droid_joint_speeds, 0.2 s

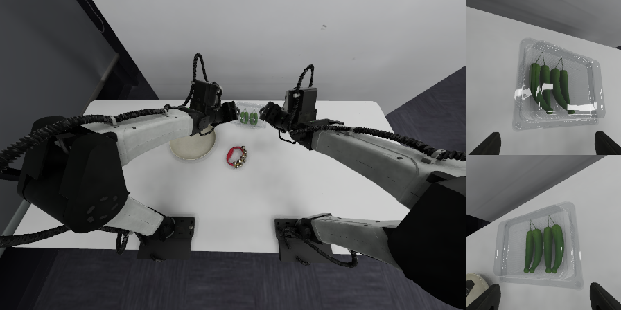R joints 13 90 52 -1 -6 39, 422 -137 137, 73 27 -63, -15 -83 -53, 76. L joints -23 104 66 -2 13 -34, 441 22 123, 60 -49 -64, -12 -83 54, 77. Camera 60 2 568, 39 2 -92, 2 -100 -1

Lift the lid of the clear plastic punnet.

[0.06, 0.35, 0.09, 0.24, 0.04, 0.02, 0.20, -0.09, 0.33, 0.15, 0.19, -0.04, -0.04, 0.19]
